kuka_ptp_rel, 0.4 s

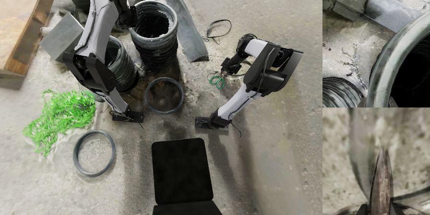R joints -14 114 75 -51 1 18, 345 -345 13, 0 0 -100, -53 -85 0, 28. L joints -8 102 108 -63 -11 -19, 443 238 257, 54 14 -83, 25 -97 0, 23. Camera -72 14 717, 20 6 -98, 9 -100 -4

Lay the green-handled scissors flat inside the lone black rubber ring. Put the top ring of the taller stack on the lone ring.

R: PTP_REL {A1 -0.02, A2 -3.05, A3 5.40, A4 -8.42, A5 0.01, A6 0.04}
R: GRIP(0.0)
L: PTP_REL {A1 0.00, A2 4.87, A3 16.07, A4 -11.35, A5 -0.06, A6 0.06}
L: GRIP(0.0)
